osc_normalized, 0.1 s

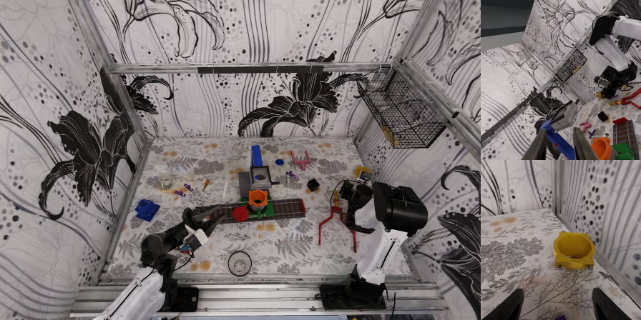R 420 -445 59, 86 -41 -29, -43 -90 1, 70. L 175 121 298, 38 -87 30, -53 -47 -70, 27. Camera -129 58 897, 64 0 -77, -1 -100 -1

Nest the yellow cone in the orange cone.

[0.008, -0.012, -0.009, 0.001, 0.000, -0.008, -0.57, 0.000, 0.000, 0.000, 0.000, 0.000, 0.000, 0.39]
